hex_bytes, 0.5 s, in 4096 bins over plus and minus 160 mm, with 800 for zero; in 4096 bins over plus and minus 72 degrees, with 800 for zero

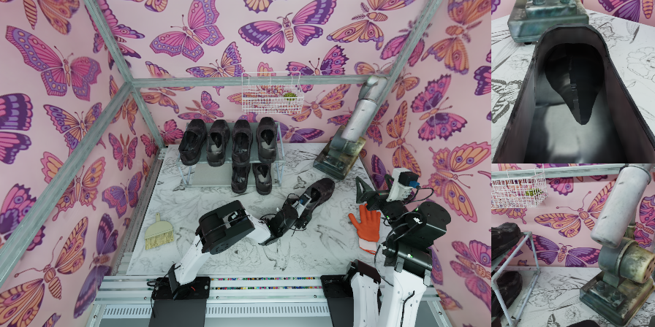R 386 517 364, -11 4 99, 99 3 11, 92. L 237 791 416, 70 29 66, 68 3 -73, 75. Camera 868, -1 77 64, 100 1 0

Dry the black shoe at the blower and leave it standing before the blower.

800800800800800800000BC07F087E87E6C582FA1A
